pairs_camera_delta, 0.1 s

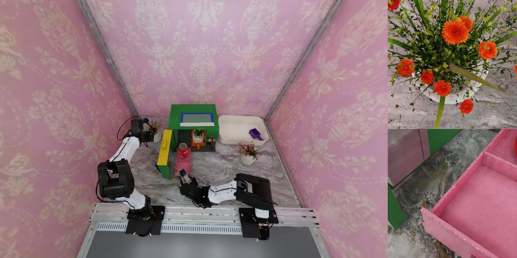R -68 304 823, -50 -22 84, 81 -46 36, 19. L -303 45 915, 2 -1 100, 100 1 -2, 49. Camera 889, 0 -63 -78

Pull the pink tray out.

R: position x=-2 y=+12 z=-13 rotation rx=+0.5 ry=-0.9 rz=-1.8 grip=-19 | L: grip=+1
